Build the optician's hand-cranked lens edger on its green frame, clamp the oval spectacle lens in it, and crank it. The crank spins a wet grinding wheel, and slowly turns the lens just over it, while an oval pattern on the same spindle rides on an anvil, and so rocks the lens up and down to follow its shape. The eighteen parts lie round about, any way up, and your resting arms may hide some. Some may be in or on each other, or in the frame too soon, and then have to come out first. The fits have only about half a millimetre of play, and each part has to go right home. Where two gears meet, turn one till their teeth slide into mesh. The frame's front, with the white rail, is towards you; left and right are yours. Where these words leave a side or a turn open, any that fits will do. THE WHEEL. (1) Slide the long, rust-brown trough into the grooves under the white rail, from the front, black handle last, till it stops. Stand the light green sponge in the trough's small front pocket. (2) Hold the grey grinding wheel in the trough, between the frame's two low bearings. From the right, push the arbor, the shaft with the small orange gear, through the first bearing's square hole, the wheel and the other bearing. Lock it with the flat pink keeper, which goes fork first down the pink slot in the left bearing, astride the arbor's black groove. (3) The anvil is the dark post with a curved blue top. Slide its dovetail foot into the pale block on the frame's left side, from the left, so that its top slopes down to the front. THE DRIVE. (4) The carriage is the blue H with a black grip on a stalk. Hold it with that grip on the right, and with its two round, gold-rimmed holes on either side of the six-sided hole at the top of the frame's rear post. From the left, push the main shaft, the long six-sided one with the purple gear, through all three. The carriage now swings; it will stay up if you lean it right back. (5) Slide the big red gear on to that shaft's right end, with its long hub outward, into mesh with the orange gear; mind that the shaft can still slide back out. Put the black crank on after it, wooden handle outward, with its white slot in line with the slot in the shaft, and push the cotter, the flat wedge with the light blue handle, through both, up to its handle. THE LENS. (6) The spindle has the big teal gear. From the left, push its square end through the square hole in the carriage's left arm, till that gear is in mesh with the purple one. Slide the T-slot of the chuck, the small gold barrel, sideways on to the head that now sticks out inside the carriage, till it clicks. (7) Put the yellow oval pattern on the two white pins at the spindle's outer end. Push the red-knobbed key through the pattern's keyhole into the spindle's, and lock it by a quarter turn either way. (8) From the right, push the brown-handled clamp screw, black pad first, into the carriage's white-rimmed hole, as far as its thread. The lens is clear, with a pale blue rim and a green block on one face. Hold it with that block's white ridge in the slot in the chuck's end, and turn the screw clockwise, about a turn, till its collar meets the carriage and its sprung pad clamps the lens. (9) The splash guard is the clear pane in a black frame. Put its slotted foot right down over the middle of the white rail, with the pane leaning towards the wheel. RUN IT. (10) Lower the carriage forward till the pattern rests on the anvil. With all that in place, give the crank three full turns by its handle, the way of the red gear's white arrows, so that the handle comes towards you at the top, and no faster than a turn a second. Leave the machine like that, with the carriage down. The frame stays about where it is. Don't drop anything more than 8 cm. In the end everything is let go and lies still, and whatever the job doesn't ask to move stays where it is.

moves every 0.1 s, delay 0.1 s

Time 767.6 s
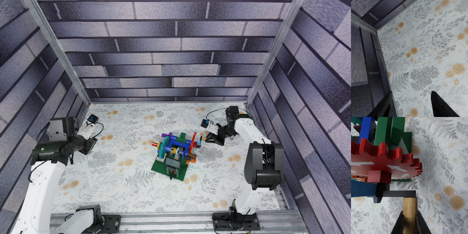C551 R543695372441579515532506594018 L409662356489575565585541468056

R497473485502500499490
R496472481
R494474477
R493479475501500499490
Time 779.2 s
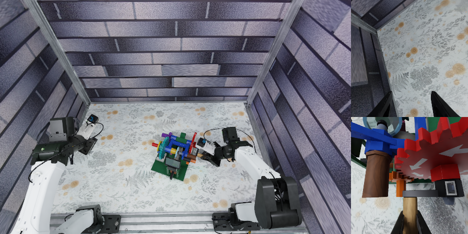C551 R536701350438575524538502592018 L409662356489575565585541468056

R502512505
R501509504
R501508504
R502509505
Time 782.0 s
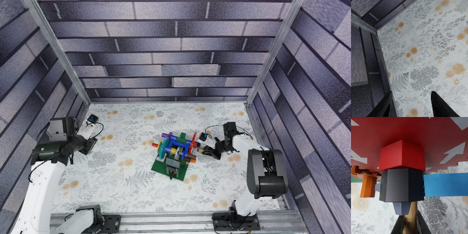C551 R540709361436575518536508593018 L409662356489575565585541468056

R508496516502502499490
R508494517503502499490
R508492517503502499490
R508492516503502499490
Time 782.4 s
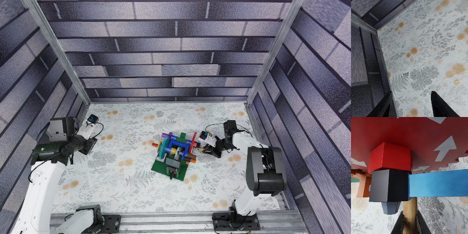C551 R540708363437575518536509593018 L409662356489575565585541468056

R508490515503502499490
R507488514503502500490
R506487512
R506487511
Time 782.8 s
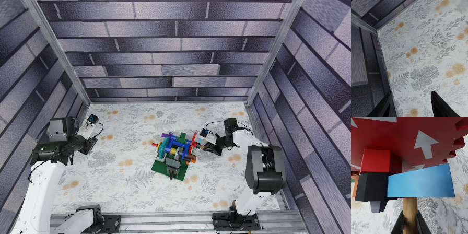C551 R541707366438576519537507593018 L409662356489575565585541468056

R505486510
R505485508
R503486505
R503487502
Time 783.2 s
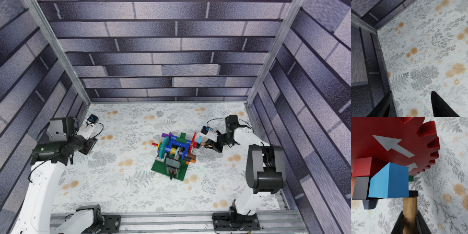C551 R543703369439576521537504593018 L409662356489575565585541468056

R502487501498501502490
R502487500498501502490
R501489499498501502490
R501489498497501502490
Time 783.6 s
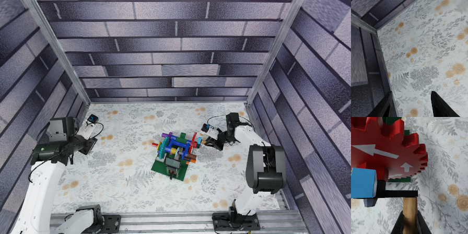C551 R543701370439576522537503593018 L409662356489575565585541468056

R501488497497501502490
R501486497498502503490
R501486496498502503490
R501485495498502503490
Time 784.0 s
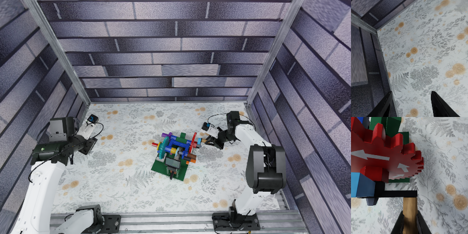C551 R543699371439576522537504593018 L409662356489575565585541468056

R500485495498501503490
R500484494498501503490
R499483493498501503490
R499481492498501503490
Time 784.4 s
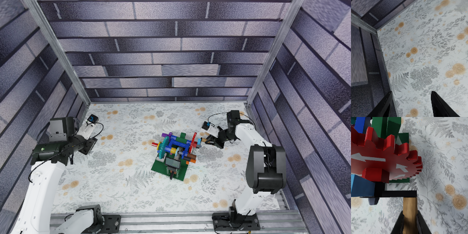C551 R543698371439576521537504593018 L409662356489575565585541468056

R498480491499501503490
R498478490499501503490
R498480490499501503490
R497478489499501503490
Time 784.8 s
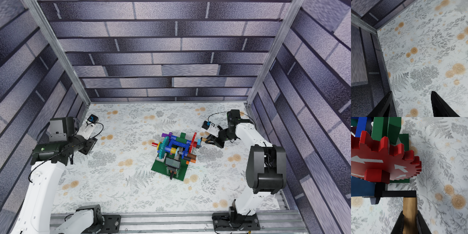C551 R543697371439576522537504593018 L409662356489575565585541468056

R496477487499502503490
R496478486499502503490
R495478485498501503490
R495482484497501502490
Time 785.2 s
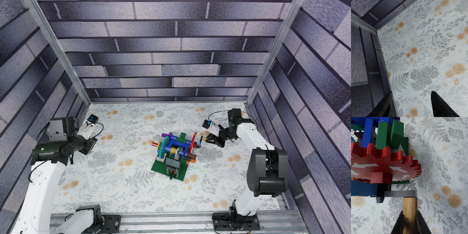C551 R543693370439576524538501593018 L409662356489575565585541468056

R494484483496501502490
R494485482496502502490
R494485480496502503490
R493485479496501503490
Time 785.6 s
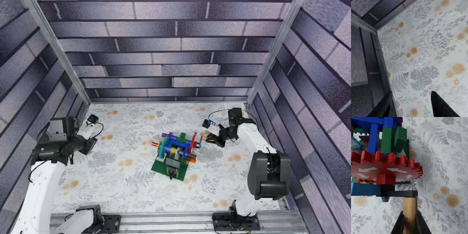C551 R543690369440576525538500593018 L409662356489575565585541468056

R493488480496501503490
R493491480496501503490
R493493480496502503490
R493494479496501503490
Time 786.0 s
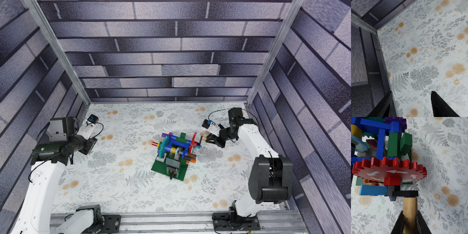C551 R542688367440576525538499593018 L409662356489575565585541468056

R493495478495501503490
R492496478495501503490
R492497477495501503490
R492498476495501503490
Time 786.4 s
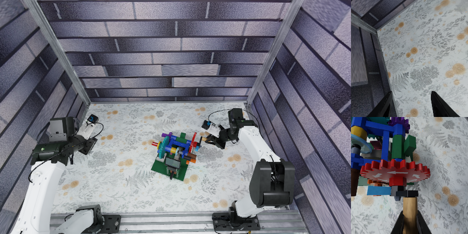C551 R541687365440576526538498593018 L409662356489575565585541468056

R491499476494501504490
R492501478494501504490
R493502481494501503490
R494502483494501503490
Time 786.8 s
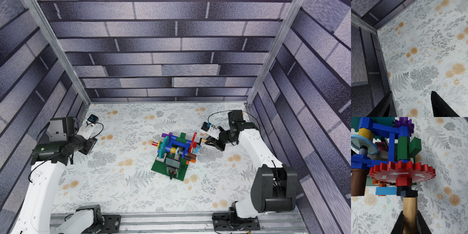C551 R540686362440575527538497593018 L409662356489575565585541468056

R495502485493501503490
R495502485493500503490
R495502485493500503490
R495502485494500503490
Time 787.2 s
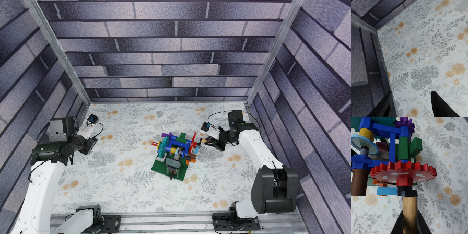C551 R540686362440575527538497592018 L409662356489575565585541468056

R495502487494500503490
R496502490495500503490
R497502493495500503490
R499503497497500502490
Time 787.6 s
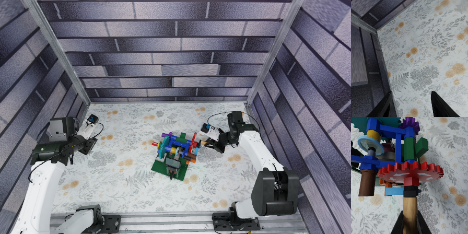C551 R539686359439575524538502592018 L409662356489575565585541468056

R500502499
R501502502
R501501504
R501501504
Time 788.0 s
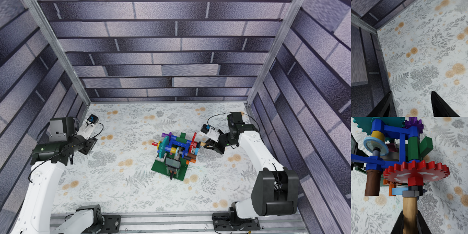C551 R539686358438575522538504592018 L409662356489575565585541468056

R501501504
R501501503
R501501503
R501501503
R501501503
R500502500
R499503498500501500490
R498504495
R497504493499501500490
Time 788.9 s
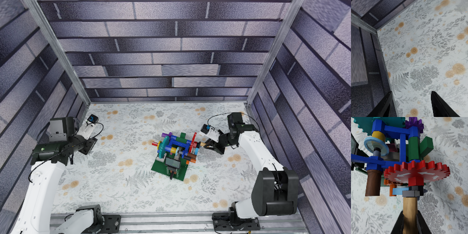C551 R539686357437575522538504592018 L409662356489575565585541468056

R497504493
R496505492499501499490
R496507491
R496509490501501498490
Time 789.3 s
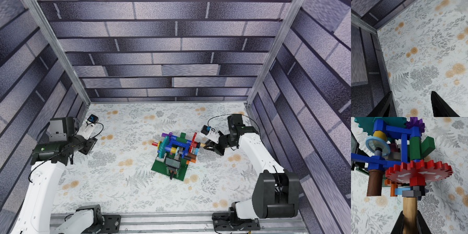C551 R538687356437574523538505592018 L409662356489575565585541468056

R496509493502501498490
R498507497504501497490
R500504502506501497490
R501501504508501496490
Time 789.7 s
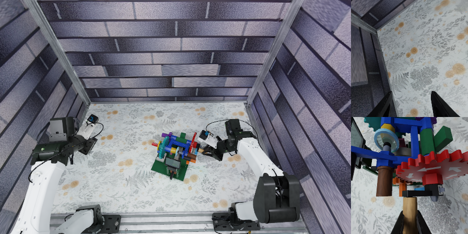C551 R536691351436574519538509592018 L409662356489575565585541468056

R501502504508501496490
R501502503508501496490
R501502504507500496490
R501502504507500496490
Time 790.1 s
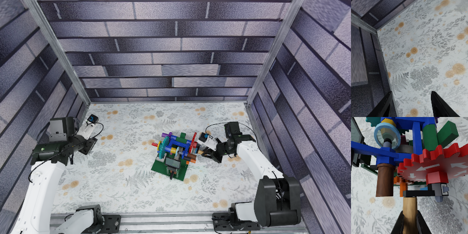C551 R536693350436574521539507592018 L409662356489575565585541468056

R501503504507500497490
R500504503507500497490
R500503503507500497490
R501502504506500496490
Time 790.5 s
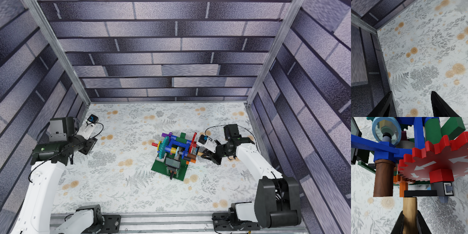C551 R535696349436574522539507592018 L409662356489575565585541468056

R501502504506500496490
R501504504506500496490
R501506504506500496490
R501506504505499496490
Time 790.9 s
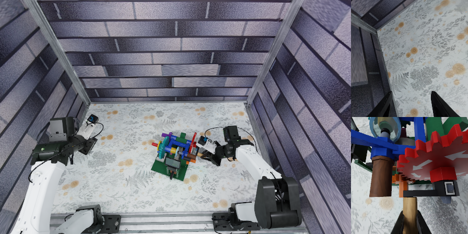C551 R535698349436573523539506592018 L409662356489575565585541468056

R501503504505499496490
R502504504504499496490
R502507505504499497490
R503509506504499497490
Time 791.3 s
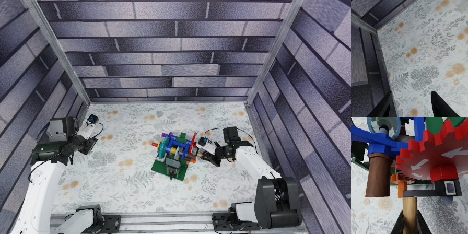C551 R535699349436573523539505592018 L409662356489575565585541468056

R503511506504499496490
R503510506504499497490
R503507505504499497490
R503508506503499497490
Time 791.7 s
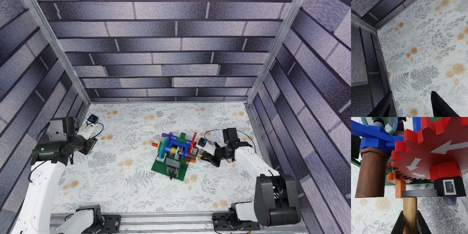C551 R535702350436573524539504592018 L409662356489575565585541468056

R504509506503499497490
R504510507503499497490
R504510507503499497490
R504510507503499497490
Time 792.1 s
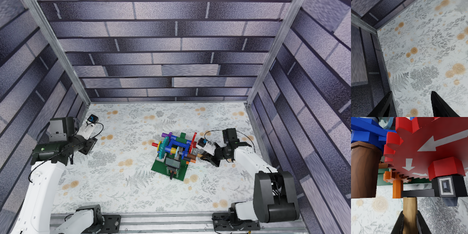C551 R536704351436573524539504592018 L409662356489575565585541468056

R505510508503498497490
R505510508502498497490
R505510508502499496490
R505510508501499496490
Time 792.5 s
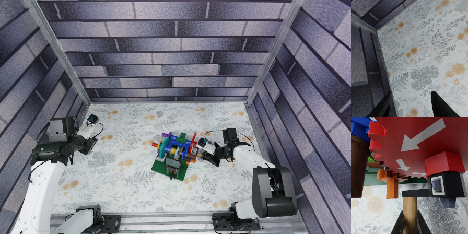C551 R536706353436573524539504592018 L409662356489575565585541468056

R505509506501499496490
R506509507500499496490
R506508508500499496490
R507509508500499496490
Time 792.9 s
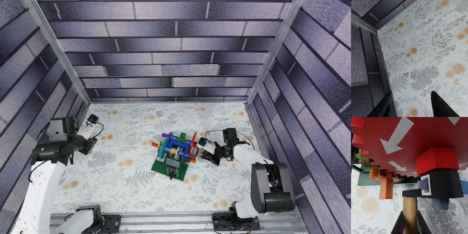C551 R537707355435572524539504592018 L409662356489575565585541468056

R507508509500499496490
R507508508500499495490
R507508509500499495490
R508507509500499495490
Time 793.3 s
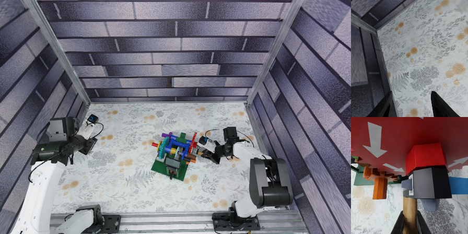C551 R538708357435572524538505592018 L409662356489575565585541468056

R508506510500499495490
R509506511500499494490
R509506510500500494490
R509505512501500494490
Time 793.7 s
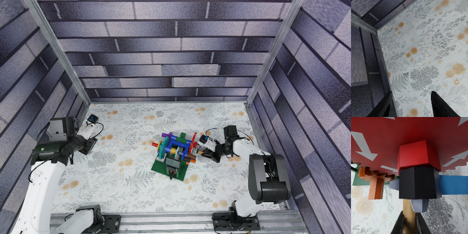C551 R538709358433572521538508592018 L409662356489575565585541468056

R510504514502500493490
R511503517502500493490
R512502519503500492490
R512502519504500492490
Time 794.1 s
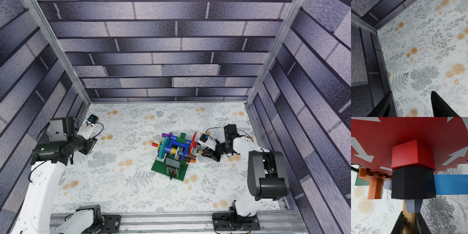C551 R538709359432572518537512592018 L409662356489575565585541468056

R513500519505500492490
R513498521506500492490
R514497523507501491490
R514495525507501491490
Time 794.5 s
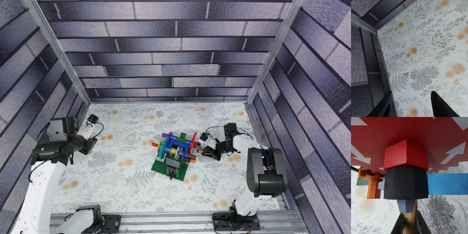C551 R539709360432572515537515592018 L409662356489575565585541468056

R514494526508501491490
R515492527509501491490
R515489528510501491490
R515487529511501492490
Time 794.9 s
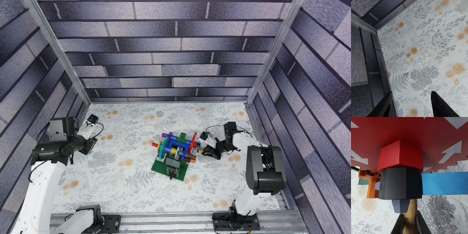C551 R539708360433573513537518591018 L409662356489575565585541468056

R515485530512501492490
R514484531512501493490
R514481530512501493490
R513479528512501494490
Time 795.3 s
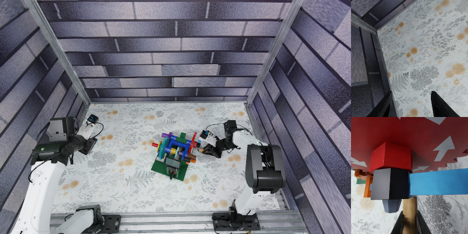C551 R540708363434574513537517591018 L409662356489575565585541468056

R512478525511500495490
R510477522510500496490
R509475519509500497490
R508477516508500497490
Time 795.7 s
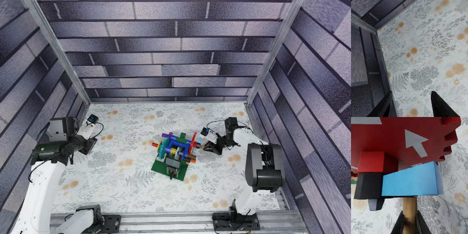C551 R542706366436575517538512592018 L409662356489575565585541468056

R506477513507500497490
R505477510506500498490
R505476508505500498490
R505475507505500498490
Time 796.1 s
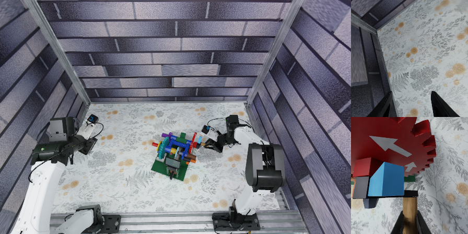C551 R542704369437575519538510592018 L409662356489575565585541468056

R505473506504500498490
R504476505504500498490
R504476503504500498490
R503476501503500498490
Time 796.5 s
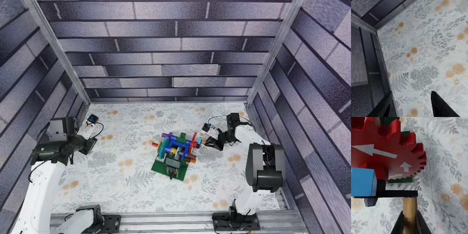C551 R543702370437575520539509592018 L409662356489575565585541468056

R502474500503500498490
R502472499503500498490
R501471497503500498490
R501473497503500498490
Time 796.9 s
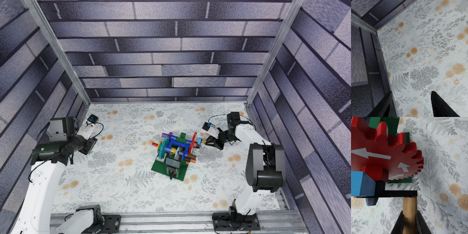C551 R543700371437575520539508592018 L409662356489575565585541468056

R500473495503500498490
R499473493
R498473491
R498473490
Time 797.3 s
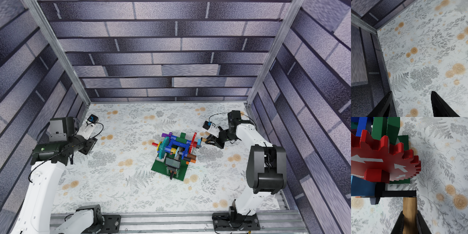C551 R543697371437575522539505592018 L409662356489575565585541468056

R497474488
R496476486
R496478485
R495479483
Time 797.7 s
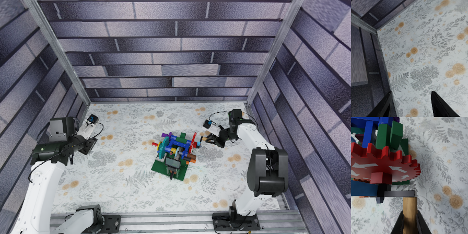C551 R543693370438574524539503592018 L409662356489575565585541468056

R495480482498500499490
R495482482
R494483481
R494485480497500499490
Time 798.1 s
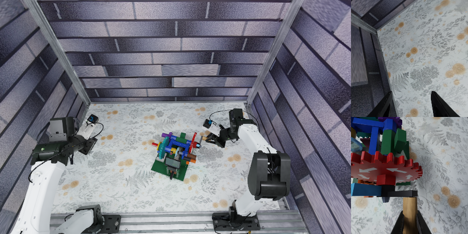C551 R543691369438574525539502592018 L409662356489575565585541468056

R493486478
R493487477
R493489478497500499490
R493491478496500499490
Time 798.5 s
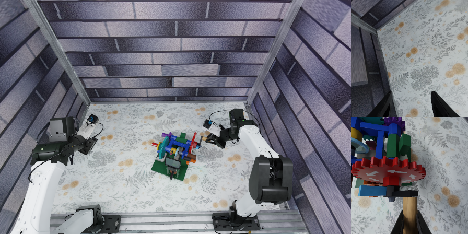C551 R542688367438574526539500592018 L409662356489575565585541468056

R492493478496500499490
R492494477496500499490
R492495476496500499490
R492496477496500500490
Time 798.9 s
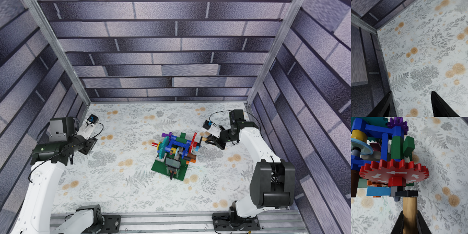C551 R541687365438574528540499592018 L409662356489575565585541468056

R492498478495500500490
R492500478495500499490
R492502478495500499490
R491503477495500499490
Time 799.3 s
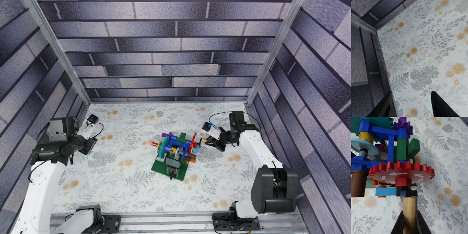C551 R540686362438573529540498592018 L409662356489575565585541468056

R492504479495500499490
R492506481495500499490
R493508483495500499490
R493510482495500499490
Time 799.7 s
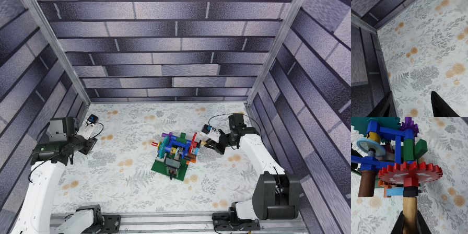C551 R539686359438573528539498592018 L409662356489575565585541468056

R493511483495500499490
R494511485495500499490
R495512488496500498490
R496512491498500498490
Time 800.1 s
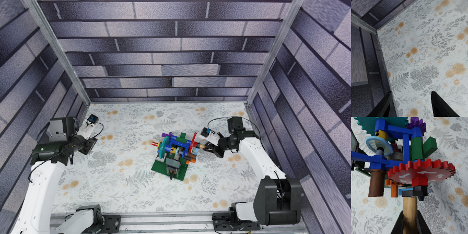C551 R537688354436573524539503592018 L409662356489575565585541468056

R497511494501500497490
R499508498504500496490
R500505501505500496490
R501504502506500495490
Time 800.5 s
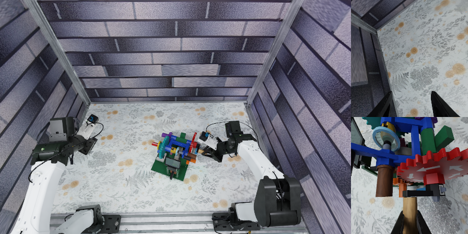C551 R536692351435573521539508592018 L409662356489575565585541468056

R501504503506500495490
R501504503506500495490
R501504503507500495490
R501505502507500495490
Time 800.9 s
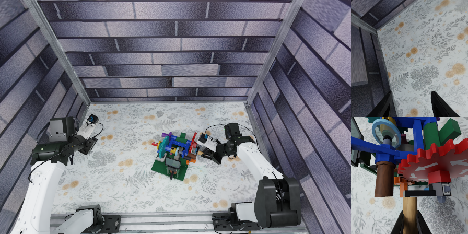C551 R535694350435573521539508592018 L409662356489575565585541468056

R501503503506499495490
R501503502505499496490
R501504501503499496490
R501507499503499496490
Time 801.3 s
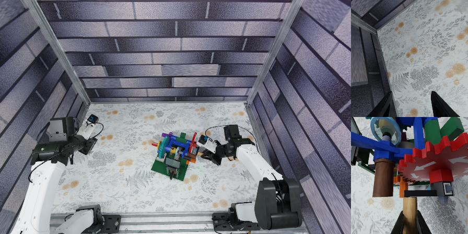C551 R535696349435573523539506592018 L409662356489575565585541468056

R501508498502499496490
R501508498502499496490
R502505498502499495490
R501504498501499495490
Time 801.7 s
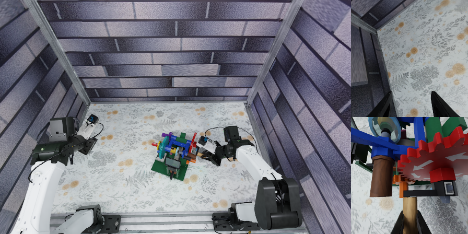C551 R535697349435573523539506592018 L409662356489575565585541468056

R502503498501499495490
R502503498501499495490
R501503498501499496490
R501503498501499496490
R502503498501499495490
R502503498501499495490
R501505499501500497490
R500508501501500498490
